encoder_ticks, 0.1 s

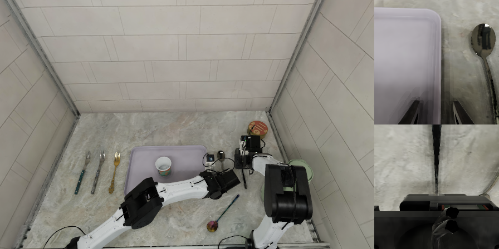R joints -6 98 50 -12 -4 -3, 387 -331 27, 50 1 -87, 0 100 1, 8. L joints -66 149 122 -43 -42 -60, 325 -168 16, 71 2 -70, 2 -100 -1, 42. Camera -110 -64 889, 65 -1 -76, -2 -100 0
1982,3167,2622,1912,2008,2009,8,1299,3740,3442,1561,1566,1369,42

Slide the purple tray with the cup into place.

1986,3191,2603,1940,2011,2012,25,1295,3707,3481,1509,1578,1376,42
